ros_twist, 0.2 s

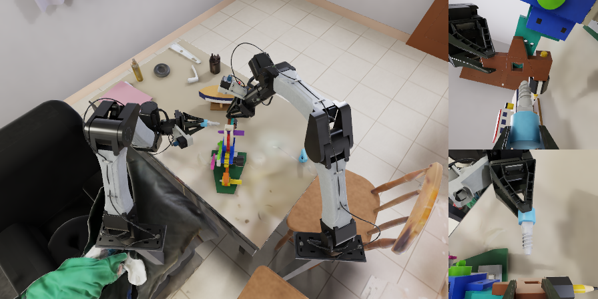R 397 15 150, -9 71 -70, 98 -7 -19, 23. L 389 120 95, 22 -97 -6, -31 -1 -95, 24. Camera -189 0 857, 53 3 -85, 5 -100 -1

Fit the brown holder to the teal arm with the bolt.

right_twist: {linear: {x: 0.000, y: 0.000, z: 0.000}, angular: {x: 0.00, y: 0.00, z: 0.00}}
right_gripper: {position: 0.000}
left_twist: {linear: {x: -0.001, y: -0.033, z: 0.000}, angular: {x: 0.03, y: 0.00, z: -0.03}}
left_gripper: {position: 0.000}
